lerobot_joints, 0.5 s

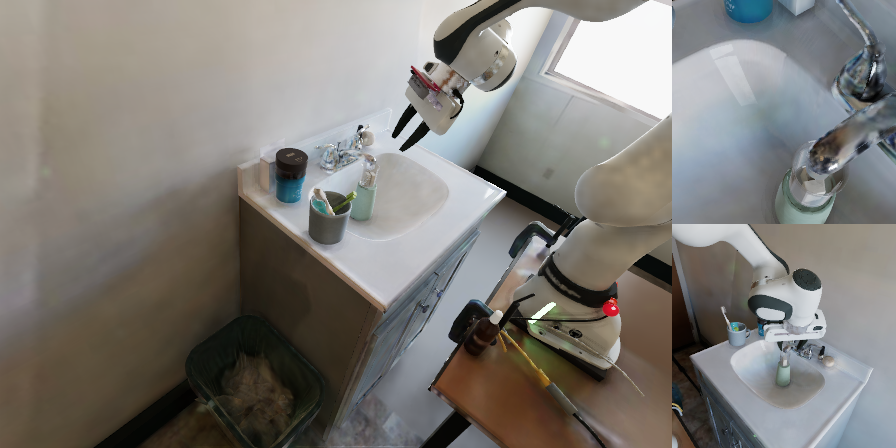R joints -35 -4 22 -143 44 145 -57, 499 -66 127, 28 33 -90, 80 -60 2, 60. Camera 117 742 579, 41 -63 -66, -75 -65 15
{"j1.pos": -35.5, "j2.pos": -3.7, "j3.pos": 22.3, "j4.pos": -143.3, "j5.pos": 43.5, "j6.pos": 145.4, "j7.pos": -56.6, "grip.pos": 66}

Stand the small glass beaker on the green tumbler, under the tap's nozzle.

{"j1.pos": -35.5, "j2.pos": -3.2, "j3.pos": 21.6, "j4.pos": -143.0, "j5.pos": 42.3, "j6.pos": 143.9, "j7.pos": -56.2, "grip.pos": 67}
